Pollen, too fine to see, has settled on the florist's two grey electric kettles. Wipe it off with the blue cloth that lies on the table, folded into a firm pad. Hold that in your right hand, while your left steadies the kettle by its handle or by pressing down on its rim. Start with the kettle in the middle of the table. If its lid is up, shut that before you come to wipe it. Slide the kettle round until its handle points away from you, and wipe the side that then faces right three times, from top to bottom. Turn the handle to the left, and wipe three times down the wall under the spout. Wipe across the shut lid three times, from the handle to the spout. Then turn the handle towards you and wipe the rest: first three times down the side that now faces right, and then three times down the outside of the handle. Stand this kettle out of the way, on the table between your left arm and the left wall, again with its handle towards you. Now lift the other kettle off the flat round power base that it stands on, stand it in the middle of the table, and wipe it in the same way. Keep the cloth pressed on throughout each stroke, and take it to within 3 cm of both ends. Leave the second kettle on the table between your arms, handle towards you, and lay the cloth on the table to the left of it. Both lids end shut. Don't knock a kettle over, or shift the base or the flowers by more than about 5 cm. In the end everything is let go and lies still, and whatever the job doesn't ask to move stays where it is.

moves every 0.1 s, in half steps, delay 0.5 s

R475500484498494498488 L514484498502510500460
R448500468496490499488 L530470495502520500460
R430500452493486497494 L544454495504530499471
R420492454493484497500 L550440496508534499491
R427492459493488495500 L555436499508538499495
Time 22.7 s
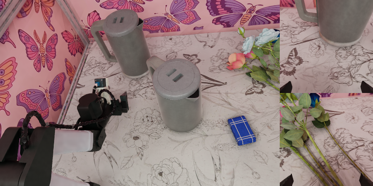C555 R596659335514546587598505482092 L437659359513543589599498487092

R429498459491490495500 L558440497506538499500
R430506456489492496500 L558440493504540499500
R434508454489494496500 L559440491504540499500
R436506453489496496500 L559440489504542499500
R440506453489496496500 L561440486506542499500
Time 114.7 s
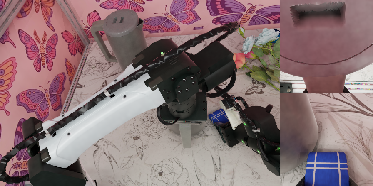C555 R532670325460560569590509543051 L500622308502599517599500487034

R518486499508506499490 L508510499498510502490
R514486498508504501490 L508510499500510500490
R510488496506504501490 L510510500500510500490
R510490496506504501490 L510510500500510500490
R508488497506504501490 L508510499498510502490
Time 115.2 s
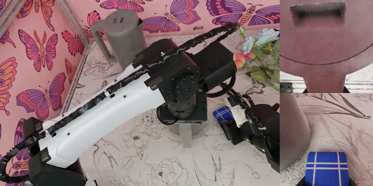C555 R535669326462559571591508541051 L500622308502599517599500487034

R508488497506504501490 L508510499498510502490
R508488497506504501490 L508510499500510500490
R508488497506504501490 L510510500500510500490
R508488497506504501490 L510510500500510500490
R506488499506502501490 L508510499498510500490
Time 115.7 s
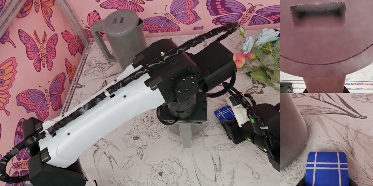C555 R536668326463559572591508541051 L500622308502599517599500487034

R504490501506502501490 L508510499498510502490
R503492504 L508510499498508502490
R503494504 L510510498500508500490
R503494504 L510510500500508500490
R503494504 L510510500500508500490
R503494504 L510510498498508500490
R503494504 L508510499498508500490
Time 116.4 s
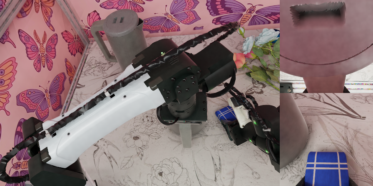C555 R537668325462558572591508541051 L500622308502599517599500487034

R503494504 L508510499498508500490
R503496504 L510510498500508500490
R502498502 L510510498500508500490
L508510499498508500490
L508510499498508500490
L508510499498508502490
R500470502498498498490 L504510497498506502490
R499440504495494497490 L497510496496504503490
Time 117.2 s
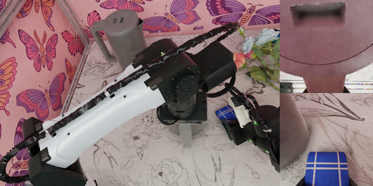C555 R537667326462557573591508541051 L500622308502599517599500487034

R497416507493490497490 L493508495496502503490
R495440507493490497490 L495508495
R499460496483482493490 L495508495
R504474487474474488490 L495508495
R505448491474468488490 L495508495
R496454488481474493490 L495508495
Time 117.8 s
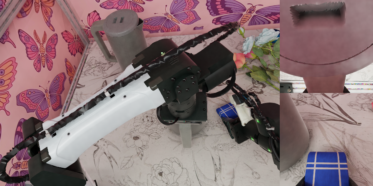C555 R537657328462554575591506541051 L500622308502599517599500487034

R489454481481470493490 L495508495
R488462476474466490490 L495508495
R489444481474462490490 L495508495
R490456485481470493490 L495508495
R482470478477472494490 L495508495
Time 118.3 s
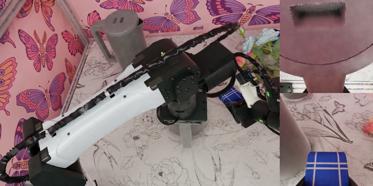C555 R539642332458557571587505548051 L500622308502599517599500487034

R477482471470474493490 L495508495
R475458480472474492490 L495508495
R479466481479478495490 L495508495
R464474475482482499490 L501508496498504500490
R448488468478484501490 L507508495498504498490
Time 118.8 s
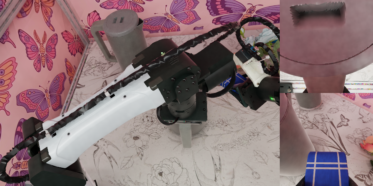C555 R538628333451560563580502560051 L500622308502599517599500487034

R451494471480486501490 L507508495
R447500474483484507490 L520506497499506492490
R451514473483484511490 L532506497498508486490
R455548475483486509490 L530506495498508488490
R460578476483486509490 L528506496498508490490
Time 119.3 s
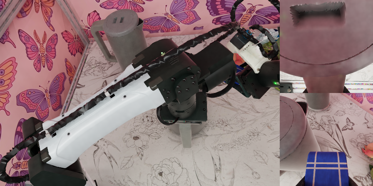C555 R534618333447565554573503568051 L500622308502599517599500487034

R464582475483486507490 L526506496498510490490
R465588469485492508490 L526506496499512492490
R463582471492500511490 L524506496499512492490
R465574473494502513490 L524506496499512492490
R466568475498506514490 L522506497499514492490
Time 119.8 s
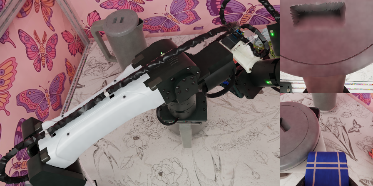C555 R530617332445565553572505569051 L500622308502599517599499489034

R465560483504510515490 L522506497499514494490
R467546485506508513490 L522506497499514494490
R466552489506512515490 L520506497499512494490
R467554495510516515490 L518506497499512494490
R467542495508510515490 L517506495499512494490
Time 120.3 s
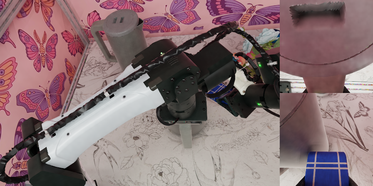C555 R531637328449568552576509564051 L500622307502599517600499490034

R467550497508512515490 L515506496497512496490
R468560501510516515490 L515506496497512496490
R467552499508512513490 L515506496497512496490
R467556499506506511490 L514506496497512496490
R468552505508504513490 L514506496497512496490
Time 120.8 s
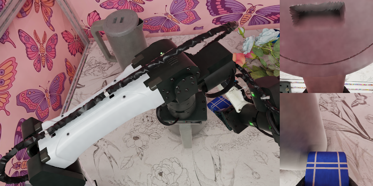C555 R530651324454565561584508554051 L500622307502599517600499490034

R469548507508500513490 L514506496497512496490
R468540503506496511490 L514506496498512498490
R498506511507500509490 L505508495498512500490
R529486518509506505490 L499508494496510503490
R550480520508510501490 L493508495497508505490
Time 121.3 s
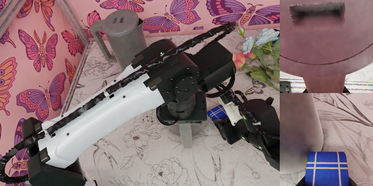C555 R530663324461561569589507545051 L500622308502599517600499490034

R547468491514502488490 L495508495497508505490
R530460457519492477490 L497508496496508503490
R512472449514488475490 L497508496496508503490
R505476442513486468490 L497508496496508503490
R504484437514486459490 L497508496496508503490
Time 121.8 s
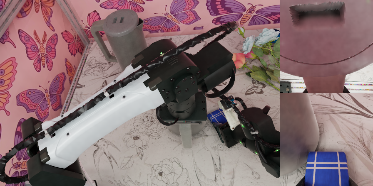C555 R532668325462559571590508542051 L500622308502599517599499490034

R506498446507490465490 L497508496496508503490
R501492445510490462490 L497508494496508503490
R499492443511490456490 L497508494496508503490
R500500449508492462490 L497508494496506503490
R498492452510492462490 L497508494496506503490
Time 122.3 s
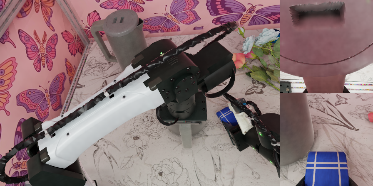C555 R536657318464551579588491546051 L500622308502599517599500490034

R496494450511494456490 L497508494496506503490
R497498456508494462490 L497508494496506503490
R489486455514492461490 L497508494496506503490
R487474459518494459490 L497508494496506503490
R486474466517496465490 L497508494496506503490
